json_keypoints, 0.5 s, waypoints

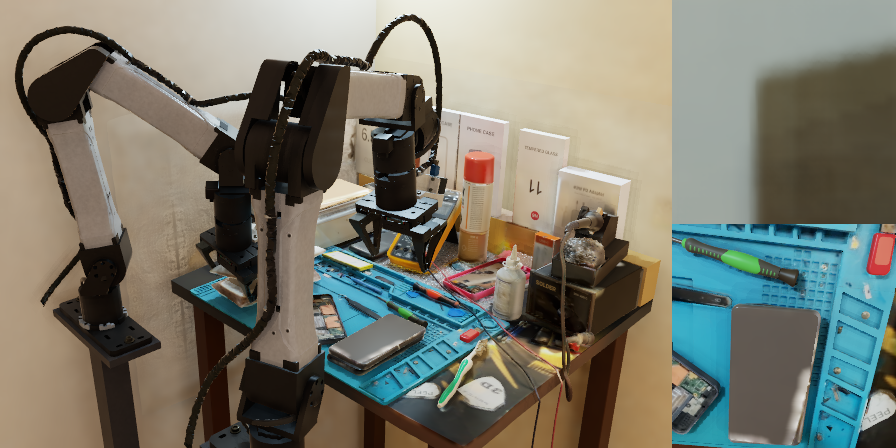R 308 -120 151, 14 3 -99, 17 -98 0, 85. L 197 146 45, 13 24 -96, 9 -97 -23, 84. Camera -397 -781 592, 61 70 -38, 75 -66 0
{"right": {"points": [291.2, -122.8, 269.5, 298.9, -67.8, 150.9, 317.1, -171.2, 150.6]}, "left": {"points": [181.3, 117.7, 160.8, 202.0, 95.9, 33.5, 192.4, 196.8, 57.2]}}

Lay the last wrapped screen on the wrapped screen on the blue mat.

{"right": {"points": [291.2, -122.7, 269.5, 299.0, -68.1, 150.9, 317.1, -170.8, 150.6]}, "left": {"points": [180.8, 117.8, 151.6, 203.6, 98.9, 24.8, 193.1, 196.6, 48.7]}}
